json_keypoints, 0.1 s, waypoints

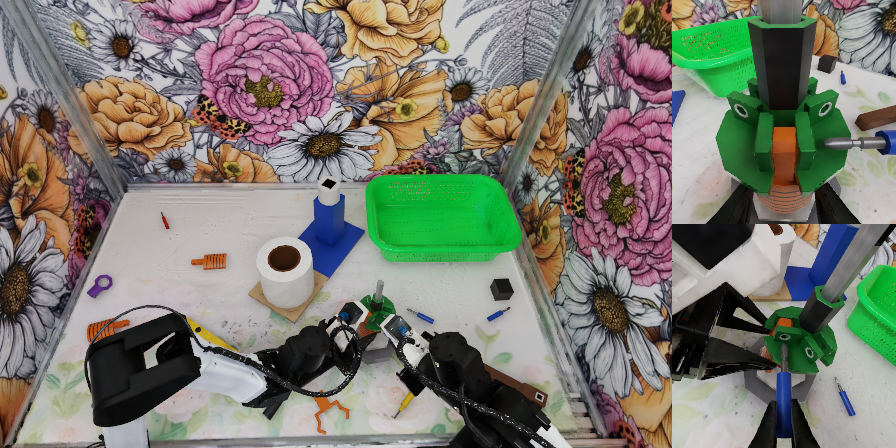R 186 -176 138, 72 45 -52, 64 -73 25, 10. L 238 -116 90, 61 -73 -31, -77 -64 0, 44. Camera -145 -50 876, 65 -1 -76, -2 -100 0
{"right": {"points": [98.9, -229.5, 200.6, 176.1, -164.4, 133.9, 195.5, -186.6, 141.6]}, "left": {"points": [165.0, -28.8, 127.6, 213.5, -136.7, 90.0, 262.3, -96.0, 89.9]}}

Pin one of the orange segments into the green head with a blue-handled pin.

{"right": {"points": [100.1, -228.0, 200.9, 181.4, -166.3, 137.0, 194.0, -181.0, 142.0]}, "left": {"points": [166.0, -29.0, 126.8, 231.0, -123.5, 90.0, 246.4, -110.7, 90.0]}}
